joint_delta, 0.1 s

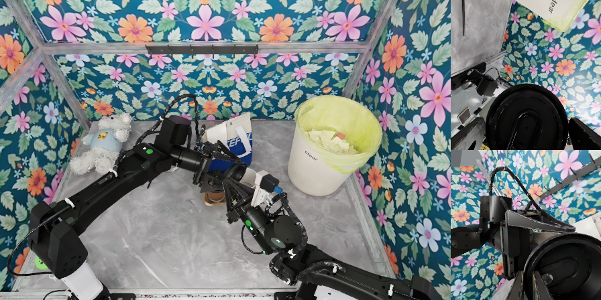R joints 56 49 25 40 20 26, 231 -71 324, 79 57 22, 59 -63 -50, 11. L joints -36 99 91 -26 59 -84, 274 -76 305, -17 -94 -30, 37 -34 86, 88. Camera -113 -57 895, 62 -1 -78, -1 -100 0

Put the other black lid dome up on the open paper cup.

R508505499506508498489 L500497497506496500499
